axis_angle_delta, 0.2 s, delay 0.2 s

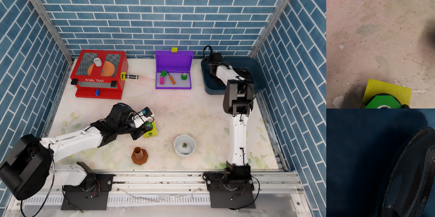R 562 -416 23, 27 -71 -65, 18 -63 76, 20. L 236 54 84, 35 -68 -64, -89 -46 0, 33. Camera -118 -8 833, 51 -1 -86, -1 -100 1

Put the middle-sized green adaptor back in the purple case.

right position: -1.2 2.4 2.9; rotation: 0.69 0.45 0.56 0.7; gripper: 2.0
left position: 0.1 -0.1 4.9; rotation: -0.51 -0.86 0.01 1.2; gripper: 0.0
